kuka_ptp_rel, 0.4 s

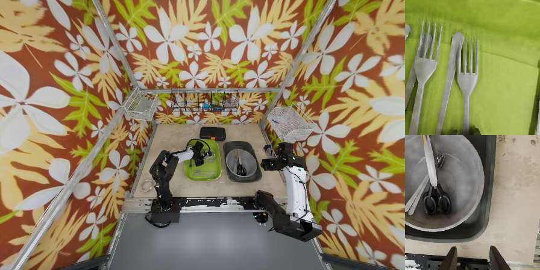R joints -17 55 64 -79 -8 -20, 185 -335 204, 36 3 -93, 8 -100 0, 34. L joints -33 106 62 -29 15 41, 296 64 18, 9 -37 -93, -97 -24 0, 18. Camera -119 64 893, 63 0 -78, -1 -100 0

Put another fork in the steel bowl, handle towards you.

R: GRIP(34.3)
L: PTP_REL {A1 0.80, A2 -7.10, A3 10.46, A4 -18.26, A5 0.06, A6 -1.58}
L: GRIP(0.0)
